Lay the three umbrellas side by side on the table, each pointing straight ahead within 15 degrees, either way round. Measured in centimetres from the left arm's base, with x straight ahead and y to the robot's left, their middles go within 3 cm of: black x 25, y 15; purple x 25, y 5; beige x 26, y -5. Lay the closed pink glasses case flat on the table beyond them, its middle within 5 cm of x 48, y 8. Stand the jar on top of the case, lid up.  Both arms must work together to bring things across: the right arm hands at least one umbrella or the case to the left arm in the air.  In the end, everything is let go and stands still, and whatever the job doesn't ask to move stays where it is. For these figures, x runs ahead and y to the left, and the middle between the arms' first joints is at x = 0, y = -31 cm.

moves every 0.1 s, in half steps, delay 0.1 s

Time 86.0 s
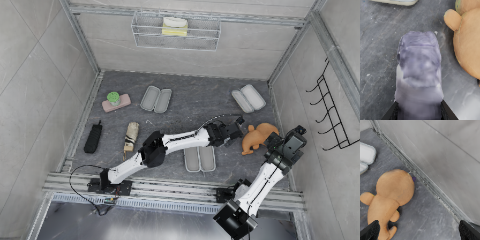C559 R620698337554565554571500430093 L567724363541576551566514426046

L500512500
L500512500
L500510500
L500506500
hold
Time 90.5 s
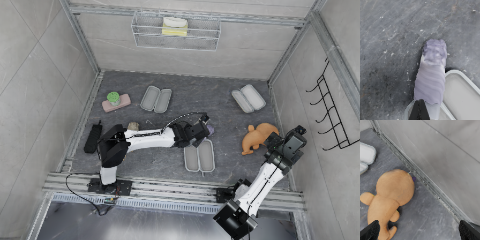C559 R620698337554565554571500430093 L526719362531576557578514439000

L535518525477510511540
L534536528470512517539
L525554524467514523540
L521556516465516524531
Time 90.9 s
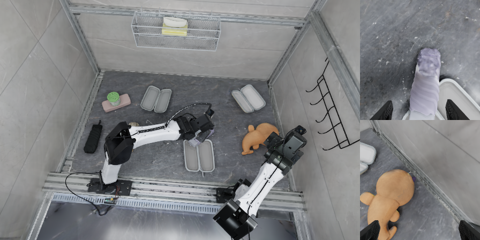C559 R620698337554565554571500430093 L533717366532581550576509436071

L520552513467514523515
L515550508468514522506
L509548505472512520500
L497544499477510518500
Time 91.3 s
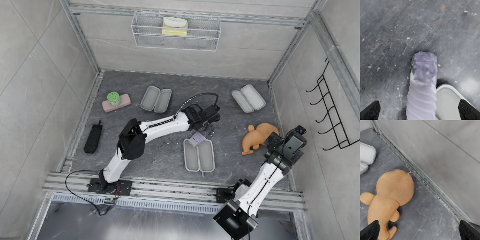C559 R620698337554565554571500430093 L538719370529588538572506431093

L495542498481508516500
L496540500480506514500
L505538506482506513500
L504540509482506513500
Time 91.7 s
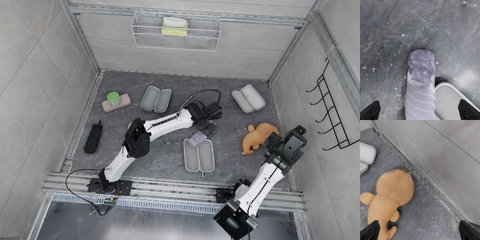C559 R620698337554565554571500430093 L539721370526591531569504428093

L502544508480506514500
L495542503484504512500
L490540498486502511500
L487538495489502510500
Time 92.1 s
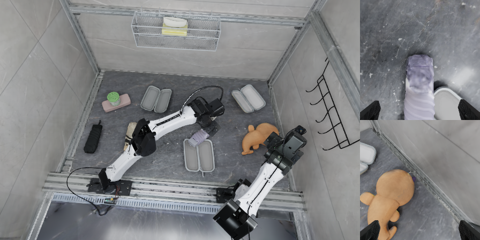C559 R620698337554565554571500430094 L541722372525593526568503426093

L492534497491502509500
L496532500492502506500
L495532503492500506500
L495528503494500505500
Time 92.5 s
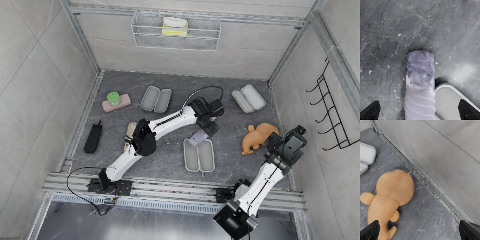C559 R620698337554565554571500430094 L540723372523594524567503426093

L496518502
L500504500
L502496499
L503496501
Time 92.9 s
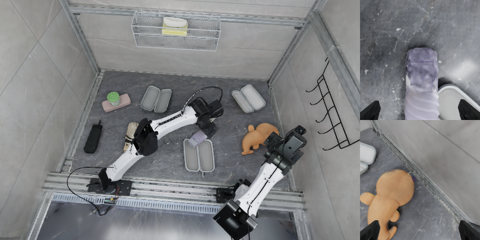C559 R620698337554565554571500430094 L539726372520595522567503426093

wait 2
L518522509
L534546519500500496500
L532576520
L523596515
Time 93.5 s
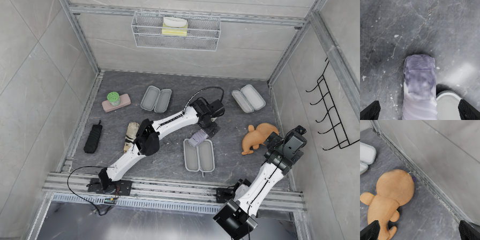C559 R620698337554565554571500430094 L542727373522595523567502426093

L512568512
L513556514
L513550514
L510542511
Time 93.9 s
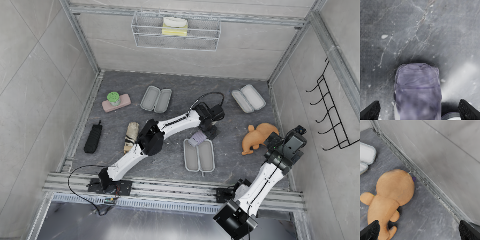C559 R620698337554565554571500430094 L544739375522595521567501426093

L505532506
L503522505
L502514504
L499514503
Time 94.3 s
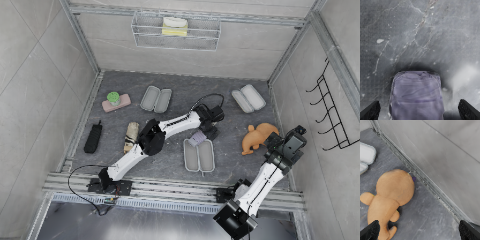C559 R620698337554565554571500430094 L545742375523595522567501426093

L498516501
L496516502
L496512500
L498506501
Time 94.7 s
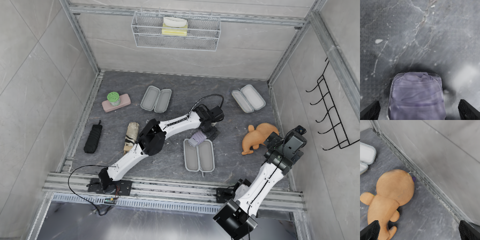C559 R620698337554565554571500430094 L545744376523595522567501426093

hold
L502500499500500500460
L500500500500500500460
L499500498500500500460
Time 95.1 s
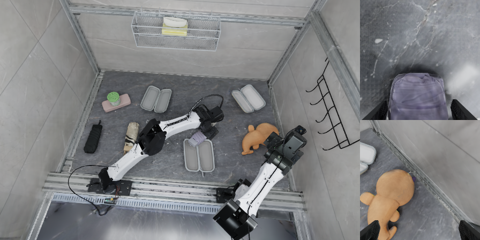C559 R620698337554565554571500430094 L545744376523595522567501426065

L501498497500500500460
L500498500500500500460
L500498500500500500460
L500498500500500500460
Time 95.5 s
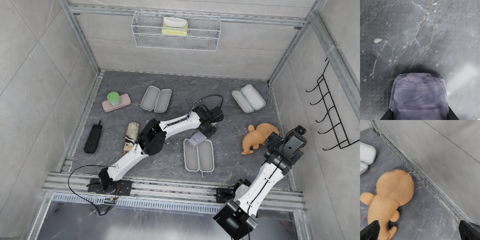C559 R620698337554565554571500430094 L545744376523595521567501426046

L499498498500500500460
L500480500
L499462498
L498430496
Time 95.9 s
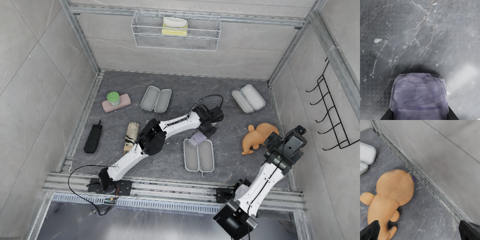C559 R620698337554565554571500430094 L545744376523595521567501426046

L496402497
L487390491
L473396482
L468432480
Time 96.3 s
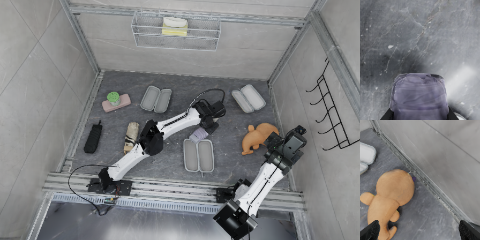C559 R620698337554565554571500430094 L546734376524594522567500426046

L477436485
L492430493504500494490
L498428496506500490490
L501428497506500490490
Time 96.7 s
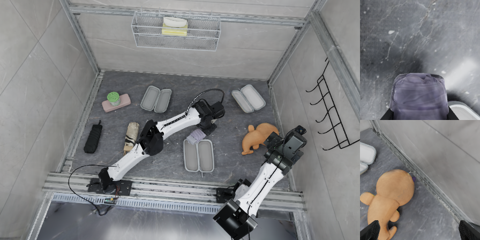C559 R620698337554565554571500430094 L542735374518597519567502426046

L503428501506500488490
L503434501506500488490
L505446502506500490490
L505468502504500494490
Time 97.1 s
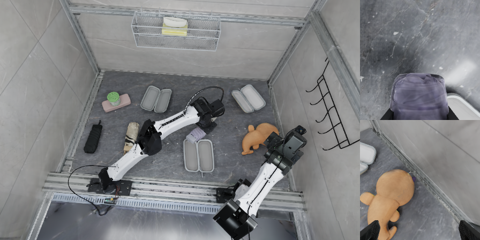C559 R620698337554565554571500430094 L541728374521596520567501426046

L503494501
L500512500
L499518498
L500518500
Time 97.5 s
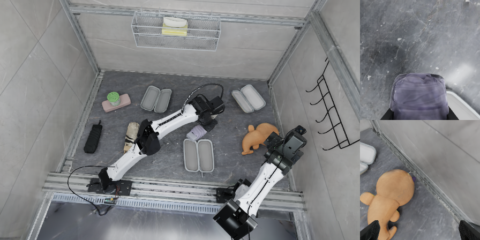C559 R620698337554565554571500430094 L542723374524595522567500426046

L500518500
L500516500
L501516502
L501516502
L503516501
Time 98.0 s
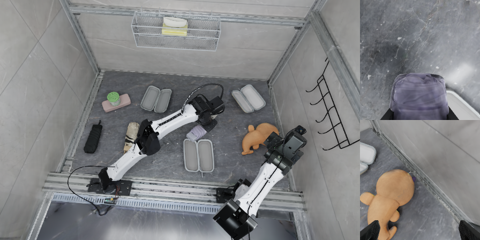C559 R620698337554565554571500430094 L542723374523595522567501426046

L502514499
L502508499
hold
hold
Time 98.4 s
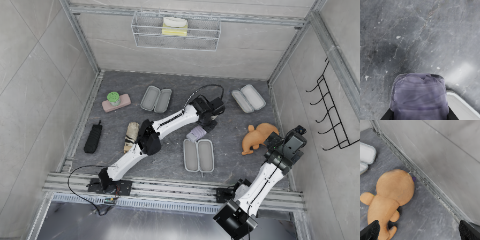C559 R620698337554565554571500430094 L542726374522595521567501426046

hold
L470498501501494497490
L439498503501490497490
L438486501502490495490
L447444523511486481490
L455428535516484474490
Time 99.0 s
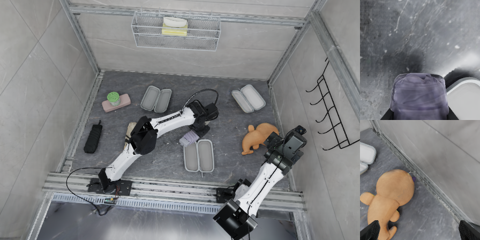C559 R620698337554565554571500430094 L531734371514598517569503427046

L434440530515482480490
L452452525512486483490
L451458532511486486490
L447462537512486488490
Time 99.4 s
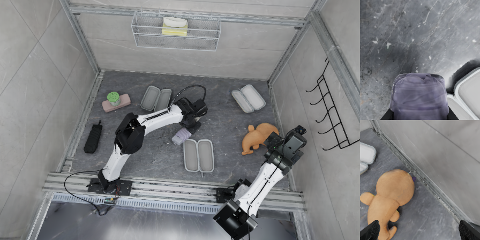C559 R620698337554565554571500430094 L521729374518596521574501433046

L428464539510484488490
L443460534509486491490
L445456538510488488490
L445460538510488488490
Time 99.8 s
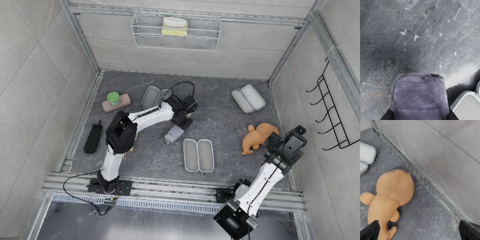C559 R620698337554565554571500430094 L511728379518595524579500439046

L427466538509488491490
L444466532509490491490
L445464533511492490490
L442464532511492490490
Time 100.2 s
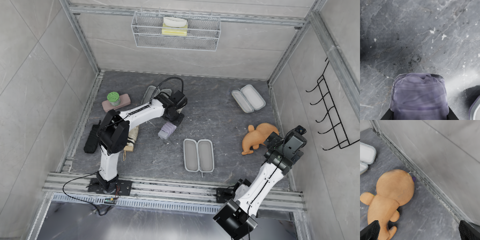C559 R620698337554565554571500430094 L500727385517595527584500446046

L428466535510490493490
L444466532510492493490
L441466529510492493490
L437472522510492493490
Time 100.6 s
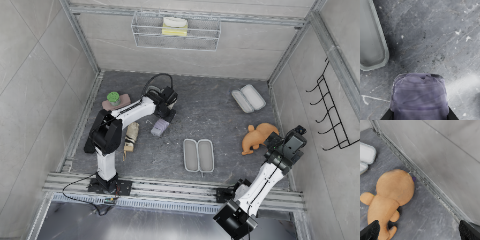C559 R620698337554565554571500430094 L489726390517594529587500452046

L422474518511490495490
L437472517511492495490
L438472514513492494490
L438476510513492494490
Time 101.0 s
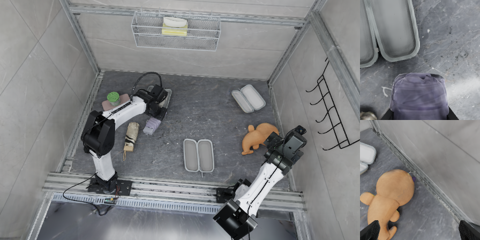C559 R620698337554565554571500430094 L479726392515594531590500457046

L422480504513490494490
L439478507511492495490
L439476507513492494490
L438478505513492494490
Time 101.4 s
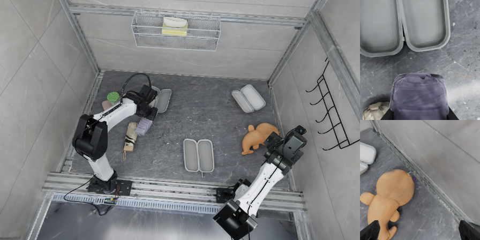C559 R620698337554565554571500430094 L466726392513593534593500464046

L424484499512492492490
L439482503511492495490
L441482502512494497490
L441486497513494496490
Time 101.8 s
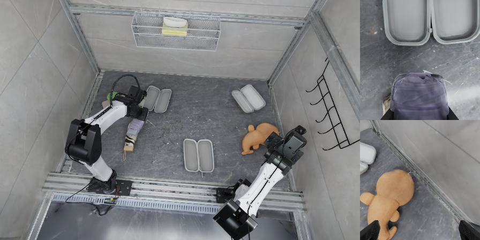C559 R620698337554565554571500430094 L454726392512592536595500470046

L427490491513492496490
L438488497512492497490
L444488494512494497490
L445492487513494496490
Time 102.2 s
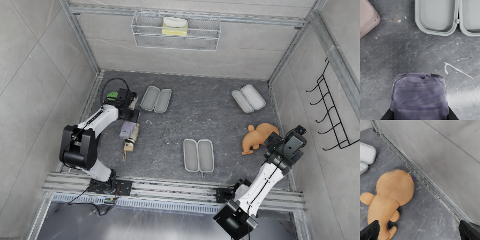C559 R620698337554565554571500430094 L443727390509592539597500477046

L433500472512492497490
L447494481513494498490
L450494484514494497490
L449498482514494497490
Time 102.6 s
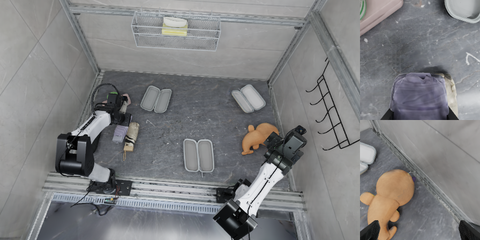C559 R620698337554565554571500430094 L433729385507591540598500483046

L433504472514492497490
L448498481513494498490
L456508483513496500490
L457518485513498500490
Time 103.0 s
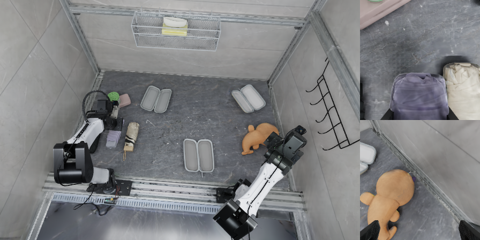C559 R620698337554565554571500430094 L422731380504590543599500490046

L453528481513496498490
L463542491511498499490
L483550506513504500490
L499546516515508499490
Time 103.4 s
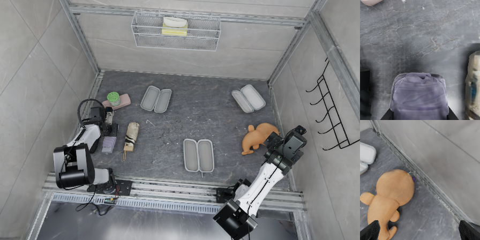C559 R620698337554565554571500430094 L415739375502590543600500494046

L502542517513506498490
L502516521513504500490
L501506520511502499490
L503508505506502499490
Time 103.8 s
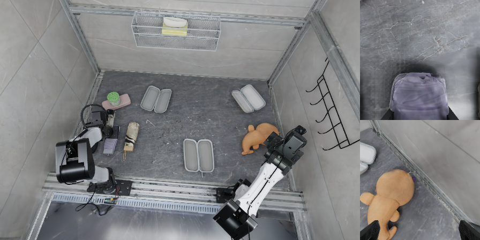C559 R620698337554565554571500430094 L415744376503589546600500493046

L502506504
L504506503
L503506501
L504504503
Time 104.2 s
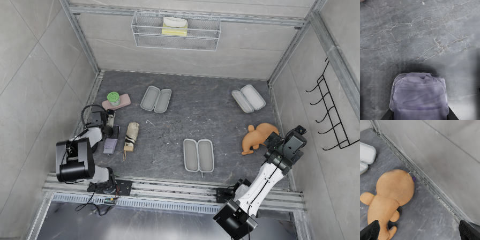C559 R620698337554565554571500430094 L415745377503588547600501493046

L503504501
L503502501502502499536
L503502501502502499536
L502502499499502498530
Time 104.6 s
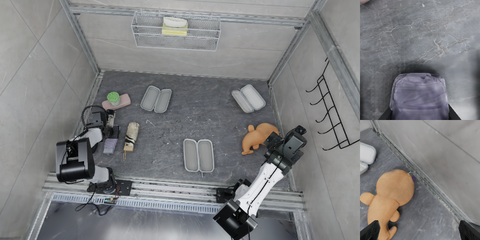C559 R620698337554565554571500430094 L415745377503587548600501492064

L500502496
L499502494
L499502494
L500500496
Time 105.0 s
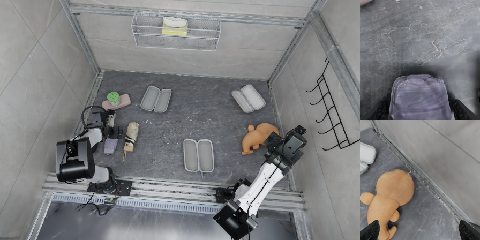C559 R620698337554565554571500430094 L415745377504587549600500491080

L499476494
L500450496
L498414496498500501513
L497384504503498501513
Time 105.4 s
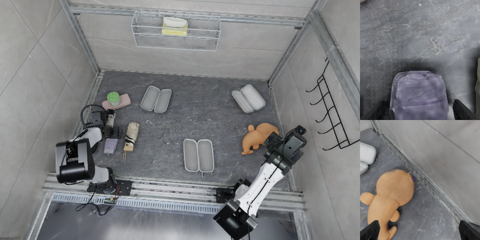C559 R620698337554565554571500430094 L415742377504588547600500491083

L498382496500498500508
L500394487
L503440479491498500500
L502474477490498498500
